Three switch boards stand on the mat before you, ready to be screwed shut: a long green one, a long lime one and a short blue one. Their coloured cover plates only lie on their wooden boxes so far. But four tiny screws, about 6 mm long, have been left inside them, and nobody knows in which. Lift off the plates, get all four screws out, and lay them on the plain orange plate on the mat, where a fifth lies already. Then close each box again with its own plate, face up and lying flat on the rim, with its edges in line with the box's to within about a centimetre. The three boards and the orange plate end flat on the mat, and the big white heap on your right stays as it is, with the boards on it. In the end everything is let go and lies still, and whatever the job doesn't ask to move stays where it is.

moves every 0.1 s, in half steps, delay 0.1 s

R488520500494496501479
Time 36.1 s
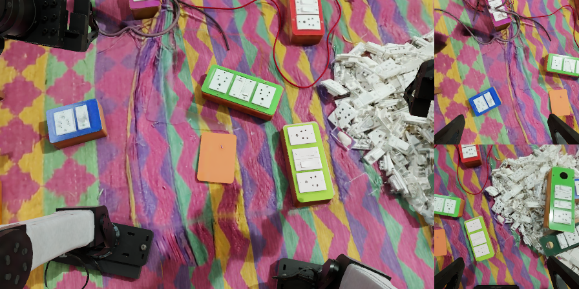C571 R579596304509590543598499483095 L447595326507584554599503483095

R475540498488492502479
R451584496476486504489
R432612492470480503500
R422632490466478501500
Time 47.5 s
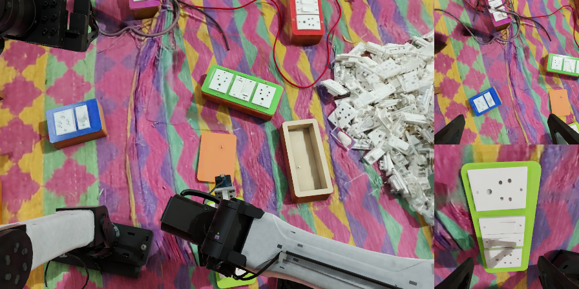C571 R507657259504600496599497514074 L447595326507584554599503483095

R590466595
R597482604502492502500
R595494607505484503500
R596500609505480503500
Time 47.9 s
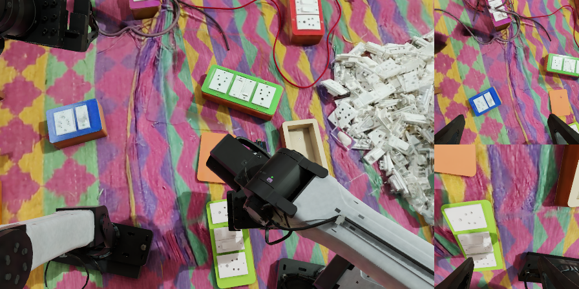C571 R522651273503600495600498506074 L447595326507584554599503483095

R594502613507478505500
R593504617509476503500
R577500620511476504500
R565494621517476503500
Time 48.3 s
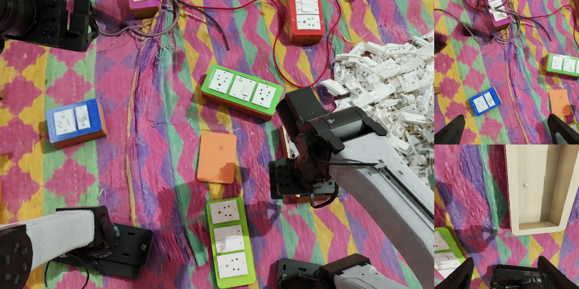C571 R540653285502599489600498505074 L447595326507584554599503483095

R545494608519478503500
R535494594521482503500
R520494574520486501500
R510494563520492501500
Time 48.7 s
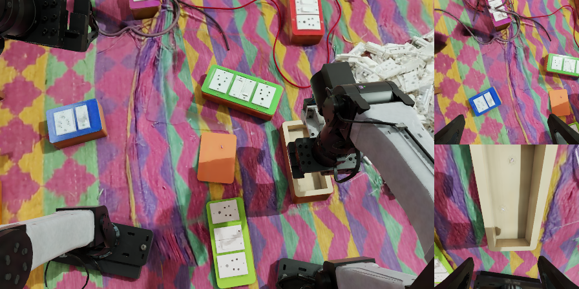C571 R548653294501599489599501512074 L447595326507584554599503483095

R503494556520494499500
R503494556518496499500
R503494556518498499500
R503494556518498499500
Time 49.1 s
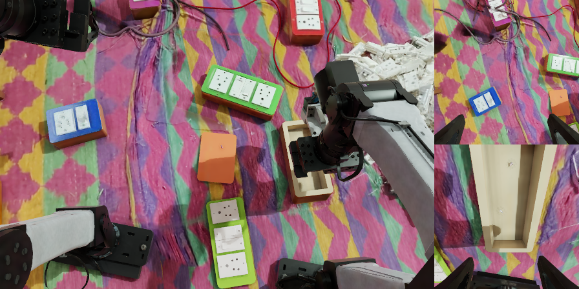C571 R549653295501599489599501515074 L447595326507584554599503483095

R501496548518500499500
R503498534514500500500
R503500520508502499500
R504500512
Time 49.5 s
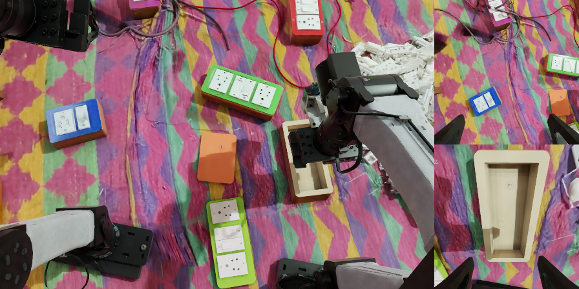C571 R548652300500600495599501516074 L447595326507584554599503483095

R501500506
hold
hold
hold
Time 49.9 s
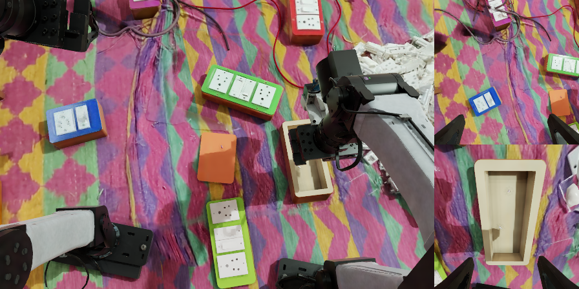C571 R548652301500600498599500515074 L447595326507584554599503483095

hold
hold
R499500496498510500494
R499500496498520500494
R497500496498544500488
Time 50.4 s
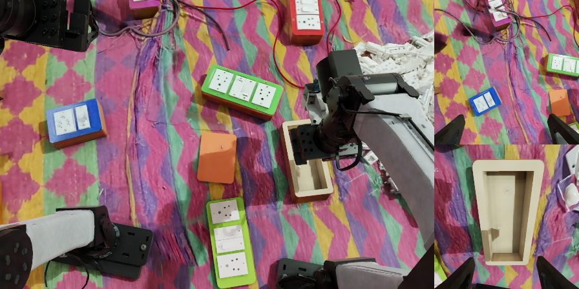C571 R549652301501600498599500514070 L447595326507584554599503483095

R497500494498564500488
R497502494496580501488
R495502493496590501488
R495502493494596501488
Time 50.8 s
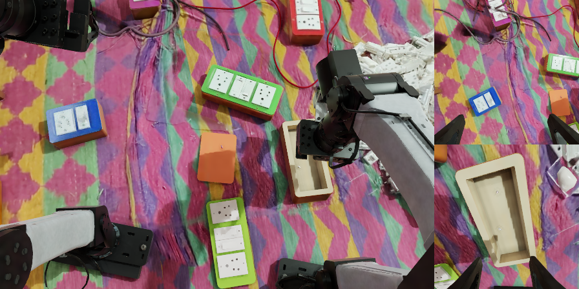C571 R549652302500600497600500490055 L447595326507584554599503483095

R493502491494598503488
R493502491494600503488
R492502489495600505488
R490504489495600505488
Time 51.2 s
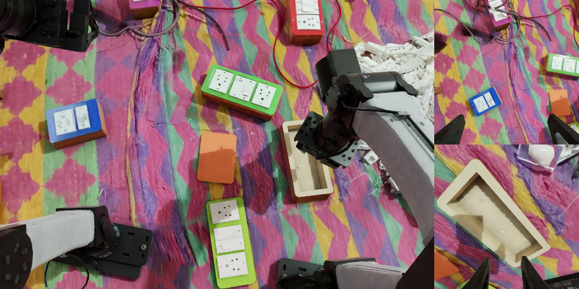C571 R551652302499600497582499443034 L447595326507584554599503483095

R488504488495602507489
R488506488495602509493
R486508488495600509500
R488524488497584509500
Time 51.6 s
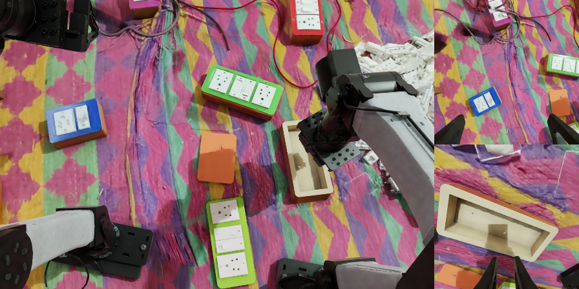C571 R552652302499600497552498415021 L447595326507584554599503483095

R488538486497570509500
R489552481495546509500
R491556481495528509500
R492542485495516509500
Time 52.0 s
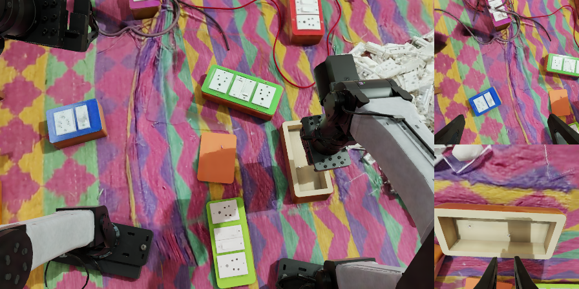C571 R552656302497600499518500402021 L447595326507584554599503483095

R492528485495510507500
R492518485495506507500
R491516481493504507500
R492516477493502507500
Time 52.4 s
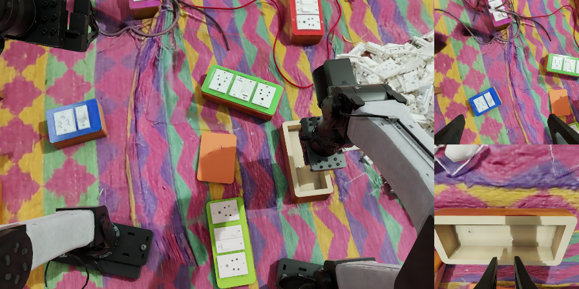C571 R552658302496600501514501401021 L447595326507584554599503483095

R492516477491502507500
R495514479493502505500
R496506486494502503500
R496504490
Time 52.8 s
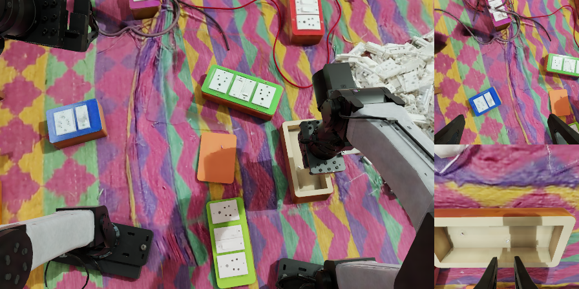C571 R552660300494600499513499401021 L447595326507584554599503483095

R499502494
R499500494
R499500496
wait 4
R498512498
R494524499
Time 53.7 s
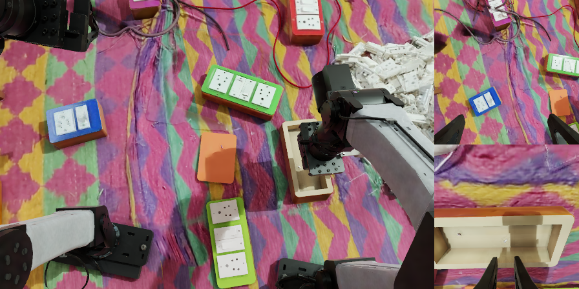C571 R552661300494600498512499401021 L447595326507584554599503483095

R494534501
R493536507
R492532513508498501500
R491528518508496501500
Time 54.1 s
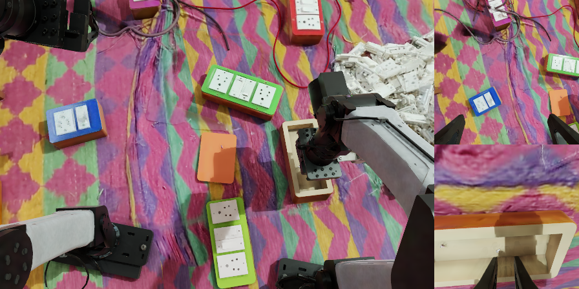C571 R552666298494600494512494401021 L447595326507584554599503483095

R493518517508498501500
R495510519508498501500
R494504515508498501500
R496502513506498501500
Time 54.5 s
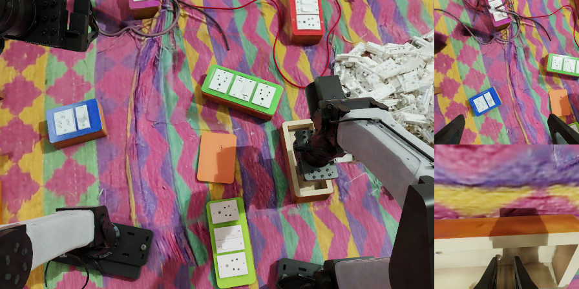C571 R551668298494600495512495401021 L447595326507584554599503483095

R496502511506498501500
R496502511506498501500
R497502509
R497500507
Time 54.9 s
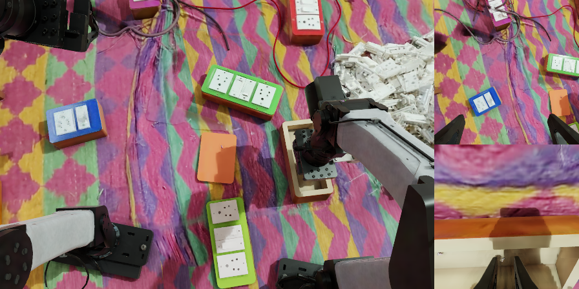C571 R551669299494600496512497401021 L447595326507584554599503483095

R499498504
hold
hold
hold
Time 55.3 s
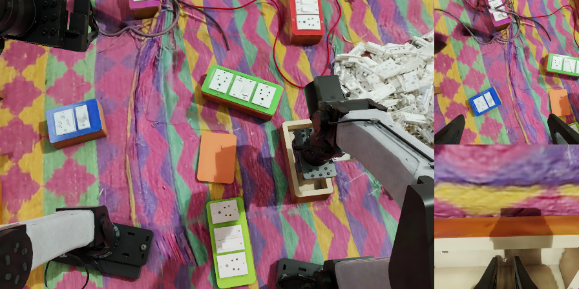C571 R551669300494600497512498401021 L447595326507584554599503483095

R498506500500500500495
R498514500500500500495
R498514498500500500495
R498510500500500500495
R500506500500500500495
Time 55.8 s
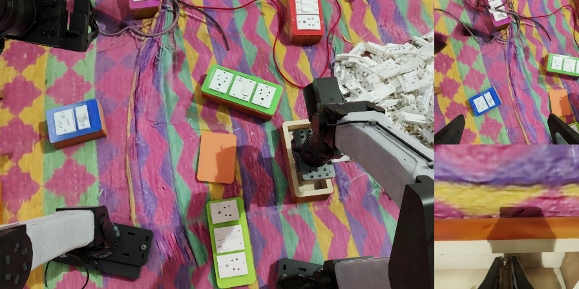C571 R551670300494600498513499401015 L447595326507584554599503483095

R500506500498500500495
R500506498498500500495
R499504496498500500495
R501504496
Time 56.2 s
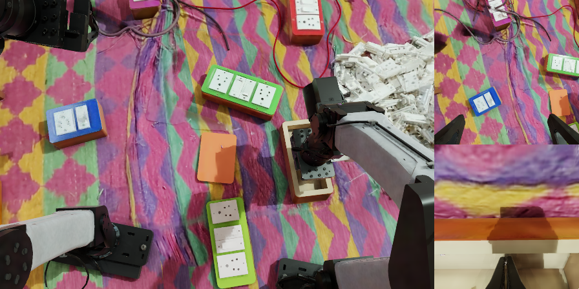C571 R551670300493600499513500401005 L447595326507584554599503483095

R501504496
R501504496
R501504496496500499509
R501504496
R501504496
R501504496
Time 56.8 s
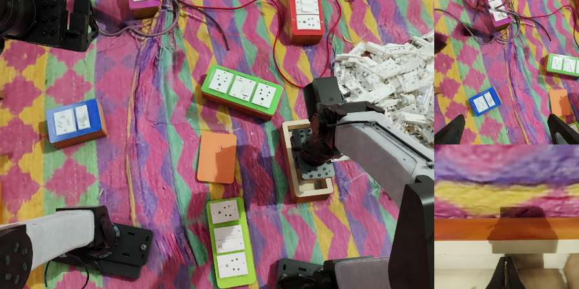C571 R551670300493600499513500401005 L447595326507584554599503483095

R499504496
R499504496
R501486496
R501466496
R503436495
R504406499
R495382509504496499500
R487370508506490501500
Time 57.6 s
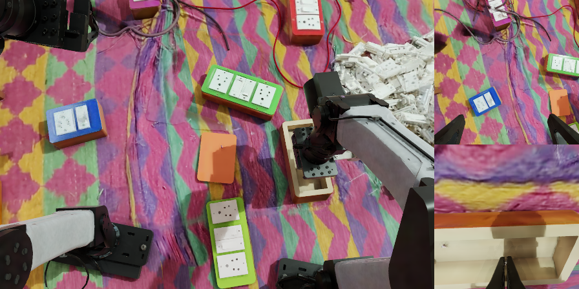C571 R551665300494600495513496401005 L447595326507584554599503483095

R438402504504464499500
R393436500499440496500
R361464501499422494500
R356480510501420494500
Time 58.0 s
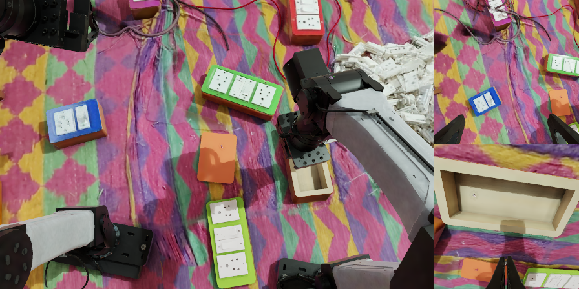C571 R541653302494600498528499404005 L447595326507584554599503483095

R361484520505422493500
R364482525507420495500
R389502525509432495500
R417526523509444495500
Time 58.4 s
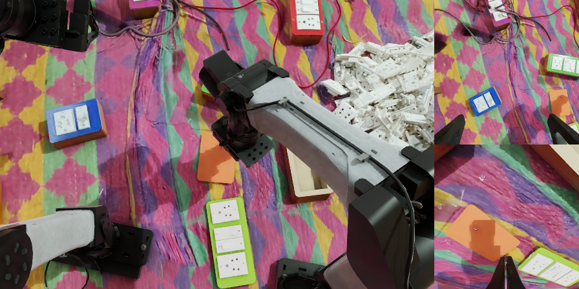C571 R514654304497600493567497425005 L447595326507584554599503483095

R463546520509466495500
R482552529512482498500
R495540533516492500500
R500536526514496500500
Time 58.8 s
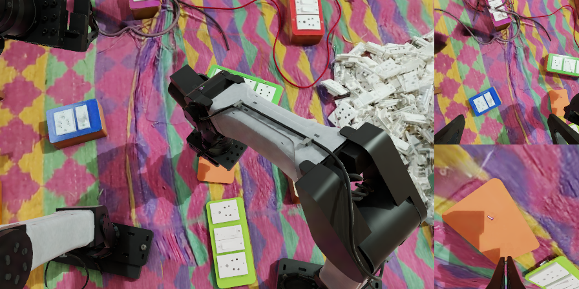C571 R502663303499600491582495443005 L447595326507584554599503483095

R500526526514498498500
R500518528512498498500
R502508526512498498500
R504500524512498498500
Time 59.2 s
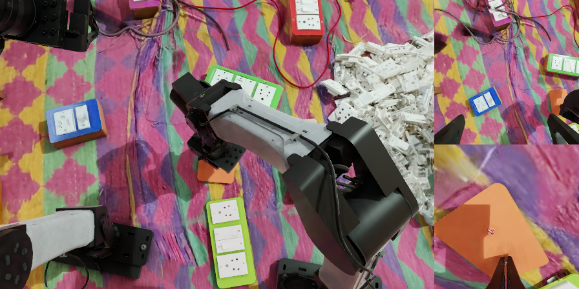C571 R502668304499600492582497443005 L447595326507584554599503483095

R505496519510498496500
R507494519510498496500
R507494517510498496500
R507494517510498496500
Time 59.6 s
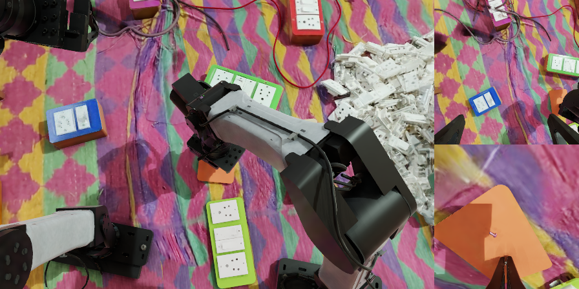C571 R502669304498600493582497443005 L447595326507584554599503483095

R506494515508498497500
R504494512506500499500
R501494508
R501494506
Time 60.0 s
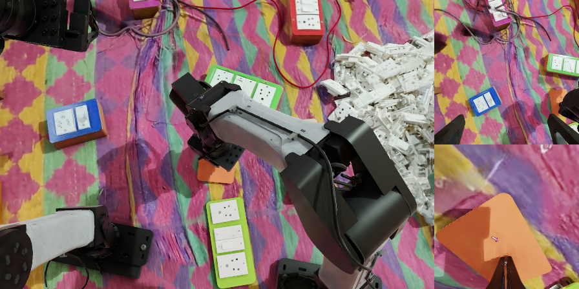C571 R502669305500600496583497444005 L447595326507584554599503483095

R501494504
R500494502
R500494502
R500494502
R500494502
R498494500
R498494500
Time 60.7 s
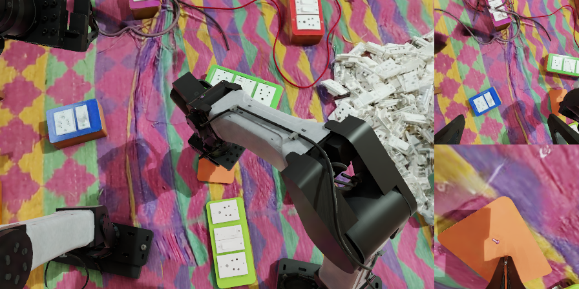C571 R502669306500600496583498444005 L447595326507584554599503483095

R498494500
R498494500
R498496500
hold
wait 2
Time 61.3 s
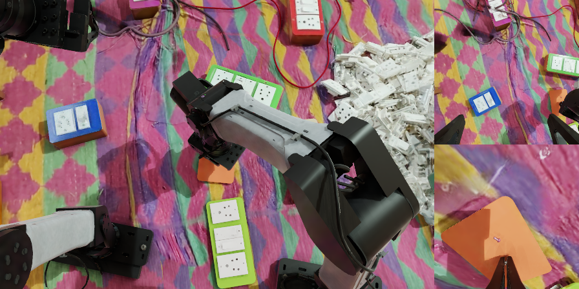C571 R502668306500600497583498444005 L447595326507584554599503483095

R500498498500500500515
R500498498500500500515
R500498498500500500509
hold
